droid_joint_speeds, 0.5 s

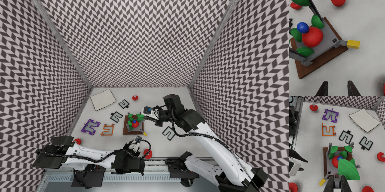R joints 32 65 69 -47 -35 -43, 206 -63 298, 20 81 -56, 97 -11 20, 9. L joints -93 88 46 -31 -52 -50, 119 10 108, 76 -23 -60, -45 -86 -24, 26. Camera -45 -55 799, 63 1 -77, 0 -100 -1

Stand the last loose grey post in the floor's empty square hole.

[0.05, 0.41, 0.02, 0.03, -0.03, -0.08, 1.00, -0.24, 0.00, -0.25, 0.25, -0.34, -0.41, 0.72]
